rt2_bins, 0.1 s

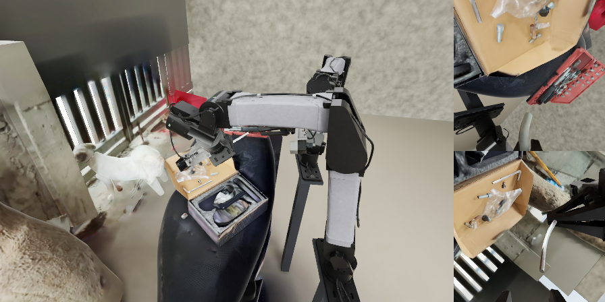R 199 -57 255, 89 23 -41, 20 61 77, 31. L 326 7 223, -1 -74 -67, 59 -54 59, 6. Camera 235 607 625, 9 -82 -56, -99 -11 0

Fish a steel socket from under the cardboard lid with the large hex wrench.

0 128 128 129 129 129 128 169 128 128 128 128 127 128 255
